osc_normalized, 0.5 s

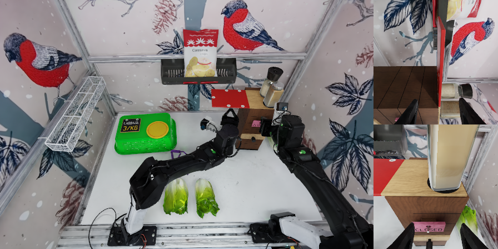R 379 -300 323, 95 -12 -29, -12 -99 4, 61. L 398 -126 332, 96 -26 0, 0 0 100, 51. Camera -130 67 884, 66 0 -75, -2 -100 -1

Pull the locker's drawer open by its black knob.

[-0.066, 0.077, -0.436, 0.020, -0.121, -0.095, -0.31, 0.000, 0.000, 0.000, 0.000, 0.000, 0.000, -0.12]
